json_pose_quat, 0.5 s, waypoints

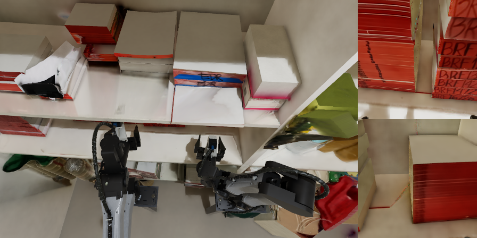R 230 -87 137, 99 -8 -9, -8 -100 2, 82. L 222 257 210, 92 10 -38, 10 -99 0, 82. Camera -96 39 887, 48 1 -87, 5 -100 1
{"right": {"position": [0.230, -0.087, 0.137], "rotation": [0.034, 0.739, -0.020, 0.673], "gripper": 0.082}, "left": {"position": [0.222, 0.257, 0.210], "rotation": [0.028, -0.831, -0.045, -0.554], "gripper": 0.082}}

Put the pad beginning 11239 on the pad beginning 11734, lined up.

{"done": true}
